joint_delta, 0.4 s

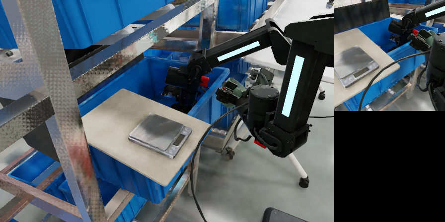R joints 20 177 146 -49 4 32, 541 -73 -40, 20 -3 -98, 22 98 2, 26. L joints -26 126 30 87 28 33, 352 -14 181, 58 -81 -12, 74 46 49, 69. Camera 210 635 610, 38 -68 -62, -87 -49 0

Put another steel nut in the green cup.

R501411420491500501494 L500500500500500500493
